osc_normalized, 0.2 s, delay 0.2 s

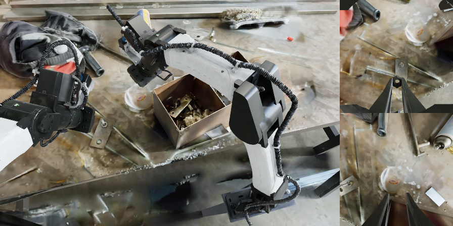R 437 -38 115, 35 21 -91, 53 -85 0, 33. L 330 140 117, 42 -22 -88, -46 -89 1, 19. Camera 3 -6 700, 43 -14 -89, -23 -97 4

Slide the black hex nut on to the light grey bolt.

[0.041, -0.032, -0.034, -0.004, 0.003, -0.020, 0.27, 0.013, -0.011, -0.020, -0.002, -0.003, -0.006, 0.69]
